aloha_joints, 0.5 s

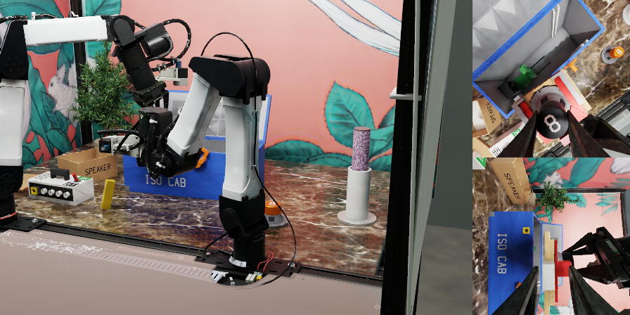R joints 74 87 28 63 41 -90, 216 30 186, 85 53 0, 0 0 100, 43. L joints -49 98 101 -70 -2 -8, 280 31 223, 29 -26 -92, -61 -79 2, 42. Camera -973 -642 518, 90 34 -27, 35 -94 0
[-0.858, 1.702, 1.757, -1.213, -0.040, -0.139, 0.46, 1.284, 1.520, 0.494, 1.107, 0.711, -1.579, 0.46]

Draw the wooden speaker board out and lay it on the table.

[-0.857, 1.701, 1.761, -1.208, -0.040, -0.139, 0.00, 1.285, 1.518, 0.495, 1.090, 0.712, -1.579, 0.48]
